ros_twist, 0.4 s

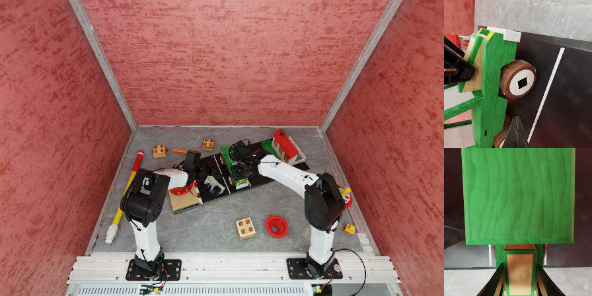R 367 -35 98, 38 12 -92, 32 -95 0, 31. L 379 49 60, 26 -81 -53, -36 43 -83, 0. Camera -119 58 886, 63 -1 -78, -1 -100 1

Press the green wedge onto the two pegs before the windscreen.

right_twist: {linear: {x: -0.030, y: -0.021, z: -0.055}, angular: {x: -0.10, y: 0.11, z: 0.01}}
right_gripper: {position: 0.000}
left_twist: {linear: {x: 0.000, y: 0.000, z: 0.000}, angular: {x: 0.00, y: 0.00, z: 0.00}}
left_gripper: {position: 0.000}
